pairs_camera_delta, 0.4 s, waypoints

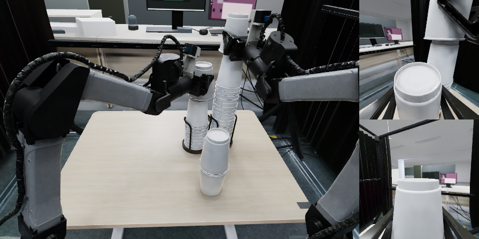R 174 -265 671, -30 -79 53, 94 -14 31, 74. L 73 -146 716, 62 -41 67, 79 34 -52, 69. Camera 571, 2 -83 -56

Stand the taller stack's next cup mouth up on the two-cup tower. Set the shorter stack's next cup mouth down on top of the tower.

R: position x=+4 y=-19 z=-16 rotation rx=-0.3 ry=+0.4 rz=-0.5 grip=-2 | L: position x=-4 y=-21 z=-19 rotation rx=-0.6 ry=-0.1 rz=+0.2 grip=-2
